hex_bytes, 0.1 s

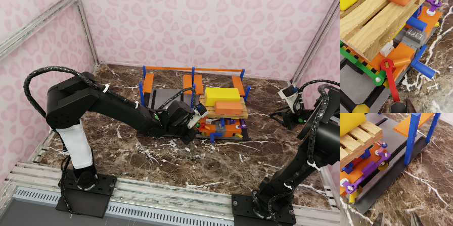R 417 607 552, -50 58 64, 79 0 61, 30. L 103 652 505, 64 64 42, 53 2 -85, 17. Camera 746, 0 74 67, 100 0 0

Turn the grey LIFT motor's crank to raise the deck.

800800800800800800ADF800800800800800800E02
